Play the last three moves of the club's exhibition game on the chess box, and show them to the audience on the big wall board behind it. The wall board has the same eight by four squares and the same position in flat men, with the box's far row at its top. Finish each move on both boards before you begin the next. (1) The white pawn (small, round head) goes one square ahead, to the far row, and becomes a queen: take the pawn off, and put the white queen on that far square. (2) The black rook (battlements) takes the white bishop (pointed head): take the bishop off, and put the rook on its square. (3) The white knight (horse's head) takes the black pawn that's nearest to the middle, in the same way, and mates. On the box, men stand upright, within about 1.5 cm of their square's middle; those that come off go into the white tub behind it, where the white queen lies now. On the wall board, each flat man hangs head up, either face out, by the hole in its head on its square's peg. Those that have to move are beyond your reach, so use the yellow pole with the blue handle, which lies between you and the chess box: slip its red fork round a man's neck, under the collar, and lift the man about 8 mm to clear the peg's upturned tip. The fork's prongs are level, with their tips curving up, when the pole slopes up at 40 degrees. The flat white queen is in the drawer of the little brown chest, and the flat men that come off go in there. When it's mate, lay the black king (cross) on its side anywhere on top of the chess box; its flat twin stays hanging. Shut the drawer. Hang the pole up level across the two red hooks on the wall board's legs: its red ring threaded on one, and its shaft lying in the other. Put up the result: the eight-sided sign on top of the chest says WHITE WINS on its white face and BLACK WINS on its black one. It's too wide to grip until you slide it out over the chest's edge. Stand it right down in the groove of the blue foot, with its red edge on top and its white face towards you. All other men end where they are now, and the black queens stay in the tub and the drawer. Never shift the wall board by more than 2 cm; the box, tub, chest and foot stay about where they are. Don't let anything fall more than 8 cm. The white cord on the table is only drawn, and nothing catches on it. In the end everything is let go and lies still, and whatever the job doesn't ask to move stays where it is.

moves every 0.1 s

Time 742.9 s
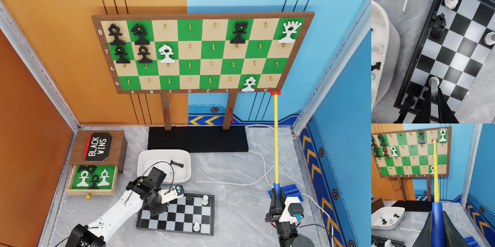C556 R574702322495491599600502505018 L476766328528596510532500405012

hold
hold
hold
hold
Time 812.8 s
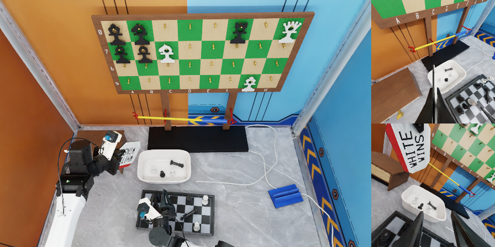C556 R474737333491501600586449509049 L442709362544554571585500447007

R499490501502502503500 L518496493478488486495
R499490501502502503500 L518498492477488487495
R499490501502502503500 L519500492477487488495
R499490501502501503500 L519500493477487488495
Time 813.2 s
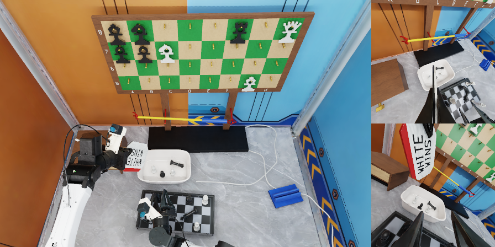C556 R474737333491501600586449508049 L449709362545564563589478459007

R499491501502501503500 L519504491477486489495
R499491501502501503500 L518506491477485490495
R499491501502501503500 L518509491477484491495
R499491501502501503500 L517509492479485493495
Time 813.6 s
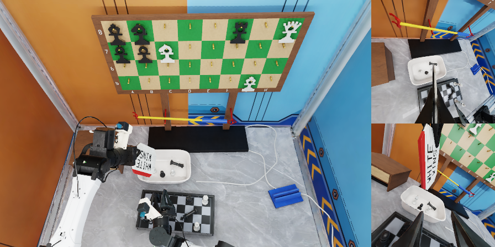C556 R474736333491501600586449508049 L456712361543573553590463478007

R499492501501501503500 L511507492484488495495
R499492501501501503500 L508505493486489496495
R499492501501501503500 L506503493489491497495
R499492501501501503500 L507501495490492497495
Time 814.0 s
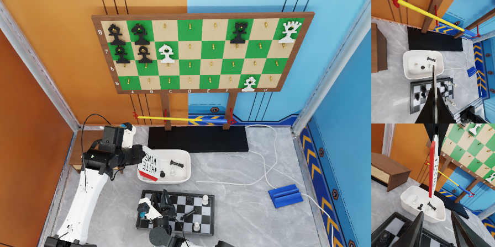C556 R474736333491501600586449508049 L460715360541579546590457493007

R499493501501501503500 L507501494491493497495
R499492501501501503500 L506500495493495498495
R499493501501501502500 L505500495494495498495
R499493501 L505500495494495498495
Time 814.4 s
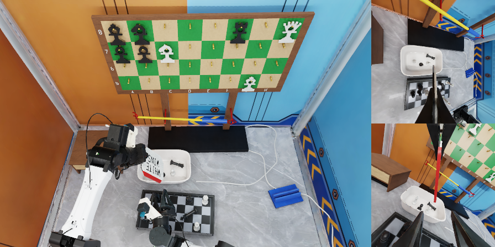C556 R474736333491501600586450508049 L462717360540582542589455502007

R499493501 L506499496494495498495
R499493501 L504498496496497499495
R499493501 L502497496
R499495501 L499496496
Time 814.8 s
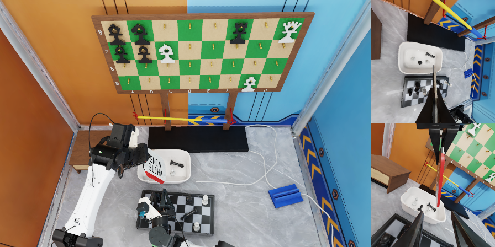C556 R474735333492500600587451507049 L464718360540583539589454507007

R500497501 L499495497
L500494497
L500495498
L500495498
L500495498
L500495498
L500495498
L500495498
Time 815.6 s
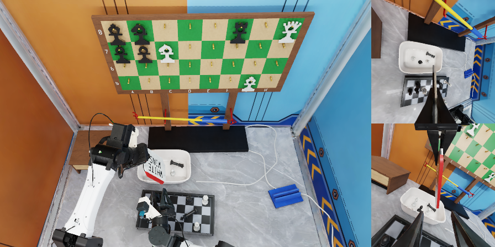C556 R474734333492500600587451507049 L463718359539583539589454508007

L500495498
L500496498
L500497498
L500497498
L500497499
L500497499
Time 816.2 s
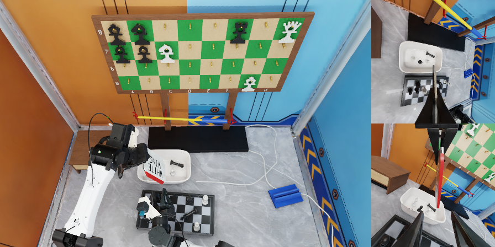C556 R474734333492500600587451507049 L463717359539583539589454508007

L500497499
L500498499
L500498499
L500498499
L500498499
L500498499
L500498499
L500498499
L500498499
L500498499
L500498499
R499500507499499500500
R498500516498498499500
R496500522498498499500
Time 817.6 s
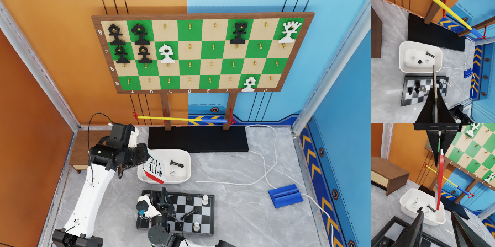C556 R473733335492499600587452506049 L463717359539583539589454508007

R497502526497498498500
R496507527497497498500
R494512525497496497500
R492516524497496497500
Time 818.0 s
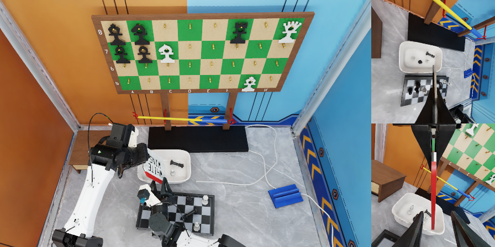C556 R474730344493499600588452505049 L463717359539583539589454508007

R492516521497496497500
R493514518497497498500
R494512514497497498500
R494512512497497498500
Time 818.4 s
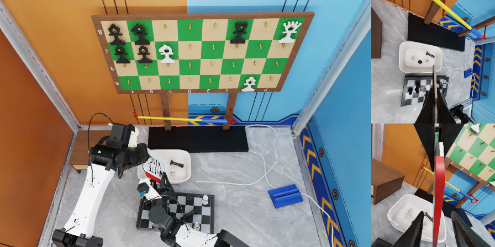C556 R473731349493500600587452506049 L463717359539583539589454507007

R495512511497497498500
R495513511497497498500
R496513510497497498500
R497511507498498500500
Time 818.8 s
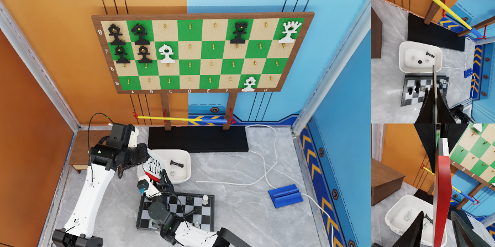C556 R473731351492500600587451507049 L463717359539583539589454507007

R497509503499499501500
R497509501
R497509501
R497507501
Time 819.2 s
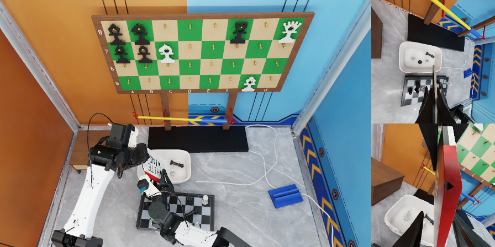C556 R473732352492500600587451507049 L463716359540583540589454507007

R497507501
R497507501
R497507501
R497507501
R497507501
R497506501
R498504501
hold
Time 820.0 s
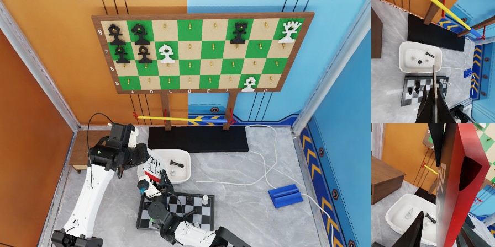C556 R472734352492501600587451507049 L463716359540583540589454507007

hold
hold
hold
R499499500500500500460
R499499500500500500460
